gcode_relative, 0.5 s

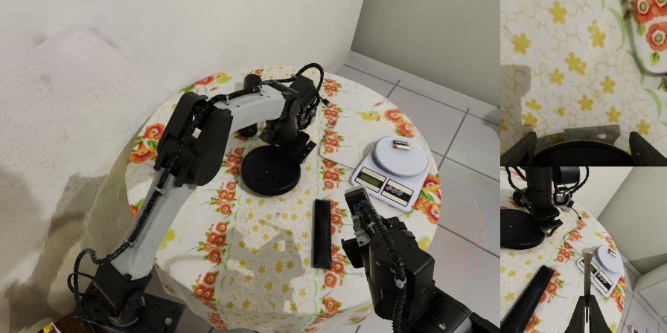R 242 -138 189, 94 17 -29, 30 -82 49, 5. L 492 45 25, 26 -12 -96, -42 -91 0, 93. Camera -113 -15 712, 60 17 -78, 27 -96 0

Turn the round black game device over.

T1 G91 G1 X0.0 Y0.0 Z0.0 A0.0 B0.0 C0.0 S0.0
T2 G91 G1 X-32.0 Y-8.2 Z-0.9 A2.5 B4.1 C-12.7 S93.3
